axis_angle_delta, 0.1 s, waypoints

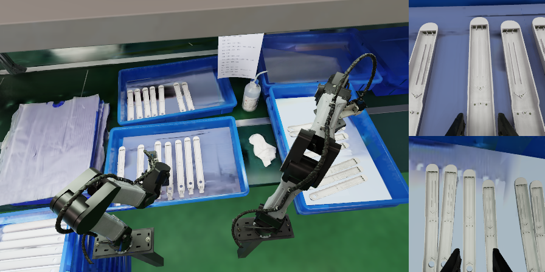R 288 -540 211, 4 -49 -87, -99 -11 1, 34. L 273 133 25, 76 2 -65, 2 -100 -1, 36. Camera -170 -40 939, 54 -4 -84, -10 -100 -2

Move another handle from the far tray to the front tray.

right position: 0.0 0.0 0.0; rotation: -0.08 0.47 0.88 0.4; gripper: 3.5
left position: -0.1 0.0 2.3; rotation: 0.45 0.68 0.58 0.4; gripper: 3.4
